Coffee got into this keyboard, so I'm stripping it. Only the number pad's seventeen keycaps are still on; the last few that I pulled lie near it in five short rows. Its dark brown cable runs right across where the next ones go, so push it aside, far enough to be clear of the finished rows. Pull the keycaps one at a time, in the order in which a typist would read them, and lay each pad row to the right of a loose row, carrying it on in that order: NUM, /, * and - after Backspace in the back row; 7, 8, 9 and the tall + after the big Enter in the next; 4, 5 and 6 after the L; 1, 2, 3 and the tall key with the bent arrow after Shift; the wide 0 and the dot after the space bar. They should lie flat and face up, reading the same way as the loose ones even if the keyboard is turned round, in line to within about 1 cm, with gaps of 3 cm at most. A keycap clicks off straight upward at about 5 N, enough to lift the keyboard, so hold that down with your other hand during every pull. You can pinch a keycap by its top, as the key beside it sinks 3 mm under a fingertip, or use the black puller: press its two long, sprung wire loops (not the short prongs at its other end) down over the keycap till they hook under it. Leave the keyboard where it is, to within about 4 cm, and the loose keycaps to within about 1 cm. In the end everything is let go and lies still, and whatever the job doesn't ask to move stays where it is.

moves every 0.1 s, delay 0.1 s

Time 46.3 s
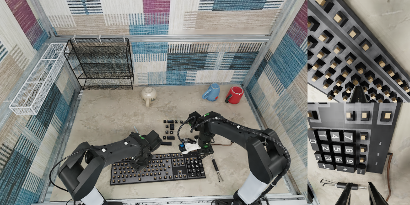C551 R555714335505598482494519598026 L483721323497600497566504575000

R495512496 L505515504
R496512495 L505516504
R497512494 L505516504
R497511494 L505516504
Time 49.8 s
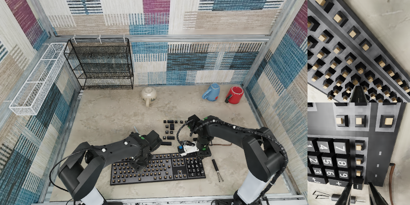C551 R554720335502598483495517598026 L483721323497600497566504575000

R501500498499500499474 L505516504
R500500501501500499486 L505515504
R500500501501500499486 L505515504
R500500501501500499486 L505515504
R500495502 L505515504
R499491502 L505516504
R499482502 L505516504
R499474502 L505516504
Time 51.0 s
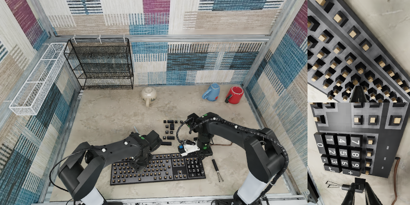C551 R554713332505597477495524597015 L483721323497600497566504575000

R498476519507501503490 L505516504
R498483528508501503490 L505516504
R497487553510502503490 L505516504
R498492573511503502490 L505516504
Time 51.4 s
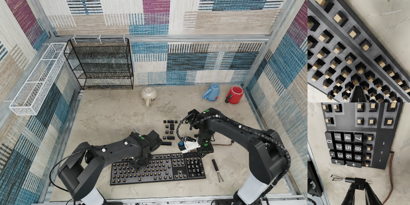C551 R554707334505597477495523597015 L483721323497600497566504575000

R501497587512503501490 L505516504
R503499590512503500490 L505516504
R505501589513502500490 L505516504
R506503589513501500490 L505516504
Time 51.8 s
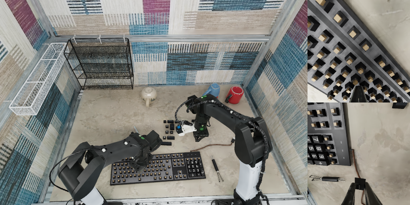C551 R552708357502598481501519598015 L483721323497600497566504575000

R508507587512501499490 L505515504
R508509588512502499490 L505515504
R509513571511501498490 L505515504
R510515552509501498490 L505515504
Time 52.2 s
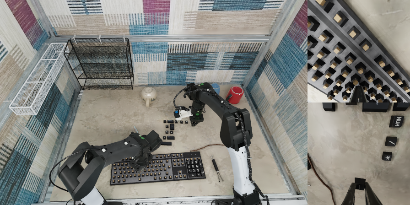C551 R551713382500599488504512599015 L483721323497600497566504575000

R510512530507500498490 L505515504
R508508523508499499490 L505515504
R508506521509499499490 L505515504
R507508521509499499490 L505515504
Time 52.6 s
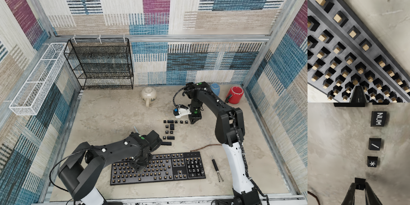C551 R552718387501599487505513599015 L483721323497600497566504575000

R507508522510500499490 L505515504
R506507522510500499490 L505515504
R505507522510500499490 L505515504
R504504523510500499490 L505515504
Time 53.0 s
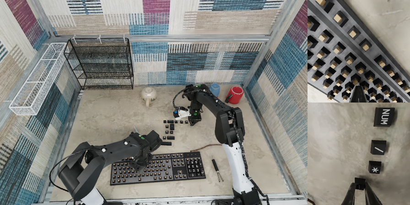C551 R552722386501599486505514599015 L483721323497600497566504575000

R504503523510500500490 L505515504
R504503522509500499490 L505515504
R505502521509500499490 L505515504
R505501520509500499490 L505515504
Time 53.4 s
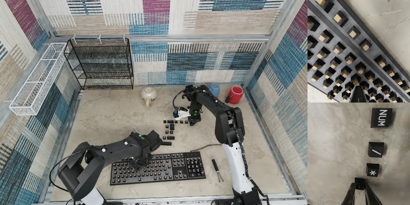C551 R552723387501599488505512599015 L483721323497600497566504575000

R506500520509500499490 L505515504
R507499520508500499490 L505515504
R507499520508500499490 L505515504
R506499520508500499490 L505515504
R504499519508500499490 L505515504
R503499518508500500490 L505515504
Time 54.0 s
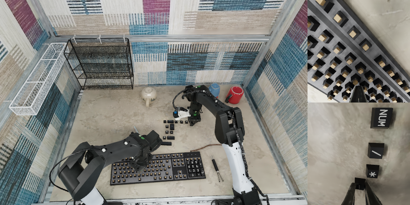C551 R552724387501599488504512599015 L483721323497600497566504575000

R503499516507500500490 L505515504
R503499515506500500490 L505515504
R503499515506501500490 L505515504
R503499514506501500490 L505515504
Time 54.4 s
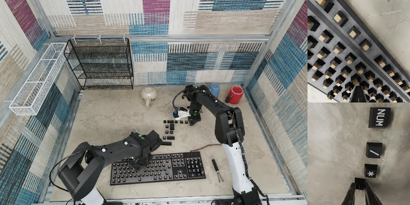C551 R552724388501599489504511599015 L483721323497600497566504575000

R502499511505501500490 L505515504
R500494501503501500490 L505515504
R498489494503500500490 L505515504
R500489500503500500490 L505515504
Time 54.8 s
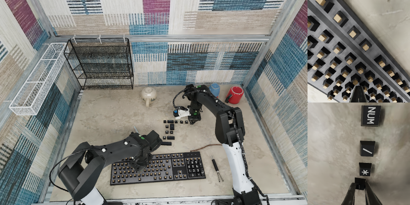C551 R552724390501600492504508600015 L483721323497600497566504575000

R501488507 L505515504
R500490507 L505515504
R499494503 L505515504
R500503492496500500490 L505515504
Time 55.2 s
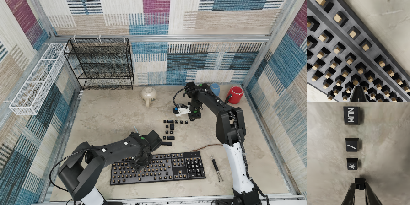C551 R553721394502600499504501600015 L483721323497600497566504575000

R499507489495500500490 L505515504
R499505489495500500490 L505515504
R499505488494500500490 L505515504
R499504488494500500490 L505515504
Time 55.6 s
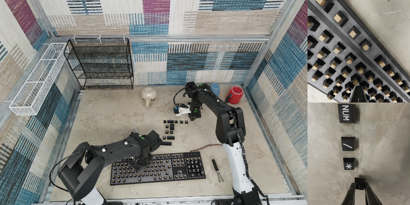C551 R553722395502600500504500600015 L483721323497600497566504575000

R498503488494500500490 L505515504
R498502488495500501490 L505515504
R498500488495500501490 L505515504
R498500489495500501490 L505515504
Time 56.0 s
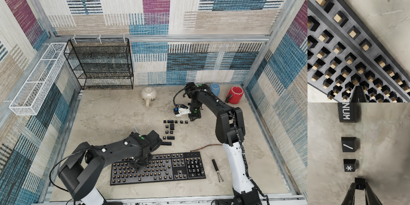C551 R553723395503600499504501600015 L483721323497600497566504575000

R498499490496500501490 L505515504
R498499492497500501490 L505515504
R498500495 L505515504
R499499497 L505515504
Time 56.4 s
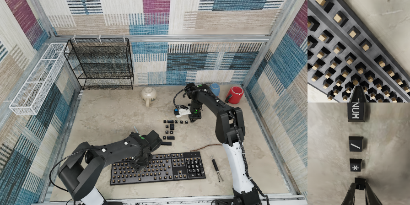C551 R553723393502600496504504600015 L483721323497600497566504575000

L505515504
R500498501 L505515504
R500498501 L505515504
R500498501 L505515504
R500497501 L505515504
R499497502 L505515504
R499497502 L505516504
R500497502 L505516504
R500497502 L505516504
R500497502 L505516504
R499497502 L505516504
R500497502 L505516504
R500497502 L505516504
R500497502 L505516504
R499498502501500500514 L505516504
R499498502501500500507 L505516504
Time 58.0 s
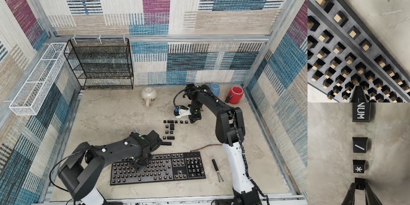C551 R553723392502600494504506600015 L483721323497600497566504575000

R500498502501500500505 L505516504
R500498501 L505516504
L505516504
L505516504
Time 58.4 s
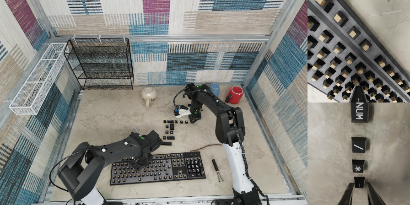C551 R553723392502600494504506600021 L483721323497600497566504575000

L505516504
R501489501 L505516504
R501480501 L505516504
R499470493499500500500 L505516504
R498468483496499499500 L505516504
R494471458494498499506 L505516504
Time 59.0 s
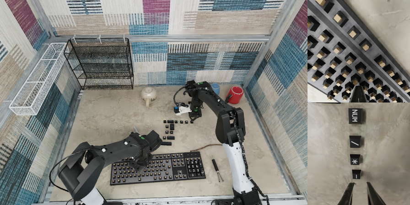C551 R553717393501600496504504600021 L483721323497600497566504575000

R488475439493497499506 L505516504
R483484424492496499500 L505516504
R479491427494496500500 L505516504
R479503431495498501500 L505516504
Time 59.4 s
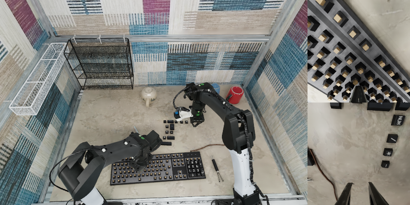C551 R551707374504599490501510599027 L483721323497600497566504575000

R481510433495499501500 L505516504
R481512433495499501500 L505516504
R479511433495499502500 L505516504
R479511433496499502500 L505516504
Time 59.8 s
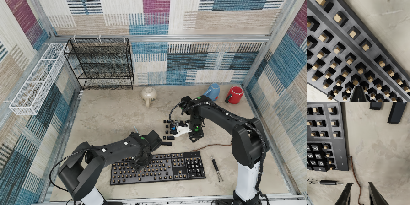C551 R546707351505599485496515599027 L483721323497600497566504575000

R480511432496500502500 L505516504
R484513446497501501500 L505516504
R488513461497502501500 L505516504
R493517481498503501500 L505516504
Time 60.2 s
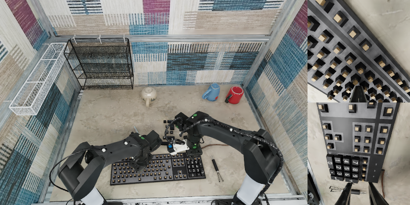C551 R541708331504599484492516598027 L483721323497600497566504575000

R497521490497503500500 L505515504
R498522494497502500500 L505515504
R498523495 L505515504
R498523495497500499500 L505515504
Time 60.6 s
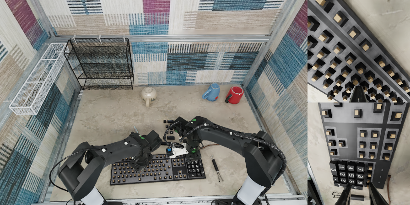C551 R540711329503599485494515599027 L483721323497600497566504575000

R499524494497500499500 L505515504
R500523495496500498500 L505515504
R501523494495500498500 L505515504
R501522495495500498500 L505515504
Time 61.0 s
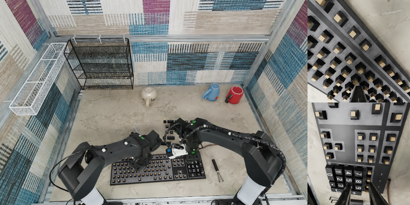C551 R539713330501599486494514599027 L483721323497600497566504575000

R502521494495500498500 L505515504
R503520494495500498500 L505515504
R503519493495500497500 L505515504
R503518493495499497500 L505515504
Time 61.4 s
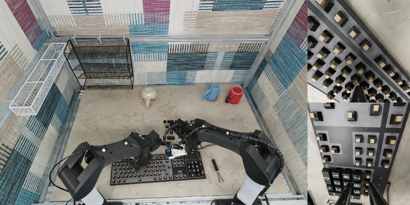C551 R538715330501599486494514599027 L483721323497600497566504575000

R503517493495499497500 L505515504
R504516493495500497500 L505515504
R504515492495500497500 L505515504
R504515492495500497500 L505515504
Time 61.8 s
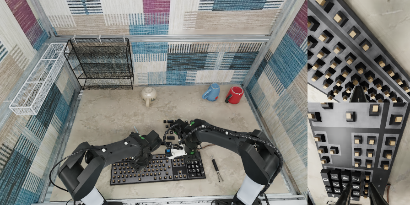C551 R538716330501599486494514599027 L483721323497600497566504575000

R504513493496500498500 L505515504
R502507496 L505515504
R500502499 L505515504
L505515504
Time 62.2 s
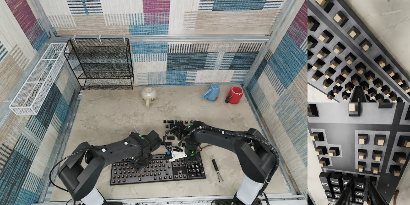C551 R540719328503598482495518598027 L483721323497600497566504575000

L505515504
L505515504
L505515504
R500501500 L505515504
R500502499 L505515504
L505515504
L505515504
L505515504
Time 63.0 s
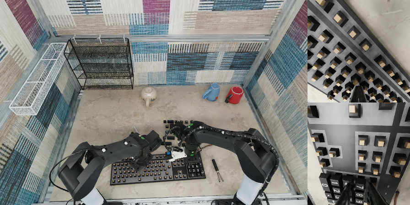C551 R539719328503598482495518598027 L483721323497600497566504575000

L505515504
L505515504
L505515504
L505515504
L505515504
R500500500500500499473 L505515504
R500500500500500499473 L505515504
R501500500499500500486 L505516504
